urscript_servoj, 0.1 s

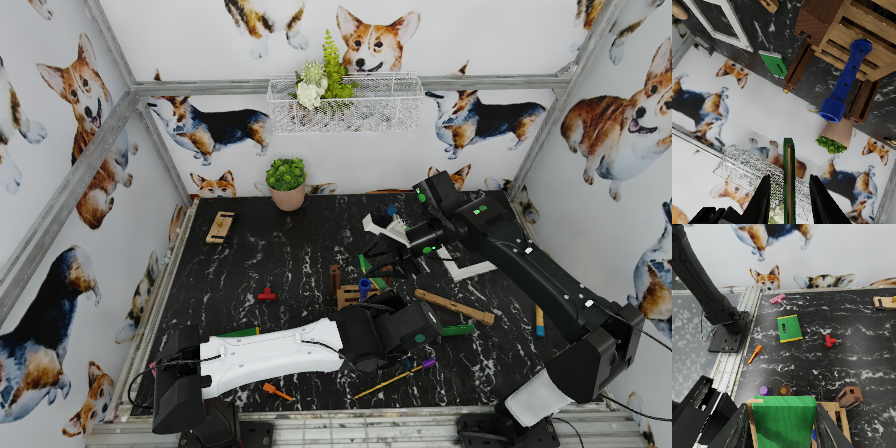R joints 28 91 93 -58 -56 -42, 250 -8 314, -12 87 -48, 99 7 -13, 47. L joints -75 92 79 -42 -49 99, 219 -40 241, 83 -17 -53, -12 88 -47, 29. Camera -130 61 891, 64 -1 -76, -3 -100 -1
servoj([0.4969, 1.5806, 1.6263, -1.0194, -0.9708, -0.7390]) # right
rq_move(128) # right
servoj([-1.3092, 1.6056, 1.3822, -0.7330, -0.8639, 1.7222]) # left
rq_move(178) # left

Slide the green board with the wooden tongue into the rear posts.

rq_move(255) # right
servoj([-1.2805, 1.6338, 1.3813, -0.6962, -0.8291, 1.7377]) # left
rq_move(180) # left
